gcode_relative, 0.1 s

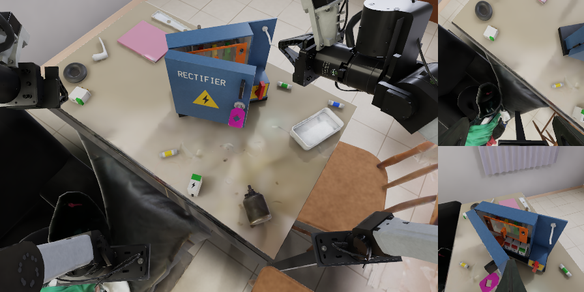R 332 -103 344, 75 56 -34, 58 -81 -6, 0. L 266 359 304, 46 2 -89, 2 -100 -1, 92. Camera -60 53 693, 46 -5 -88, -6 -100 2

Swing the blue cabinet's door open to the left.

T1 G91 G1 X6.7 Y-3.6 Z-6.7 A0.3 B-0.7 C3.8 S0.0
